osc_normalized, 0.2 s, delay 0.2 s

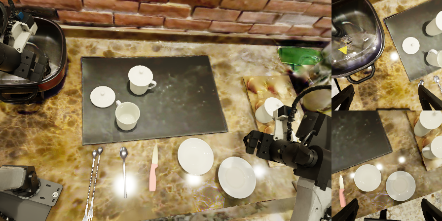R 281 -324 293, 45 4 -89, 7 -100 0, 93. L 280 356 303, 46 -2 -89, 1 -100 3, 93. Camera 1 14 862, 45 -7 -89, 25 -95 20

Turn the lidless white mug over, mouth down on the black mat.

[0.026, 0.163, -0.053, 0.015, 0.004, 0.091, -1.00, 0.000, 0.000, 0.000, 0.000, 0.000, 0.000, -1.00]
